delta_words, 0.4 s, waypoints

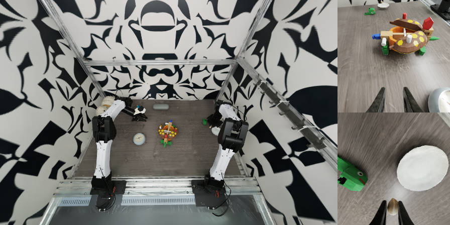R 349 738 453, -1 100 0, 60 0 -80, 16. L -180 681 481, 84 52 -19, -21 -1 -98, 24. Camera 801, 0 78 63, 100 -1 0

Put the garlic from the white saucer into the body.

R left 161 up 49 away 21 ccw 5 close 16 L right 0 open 1
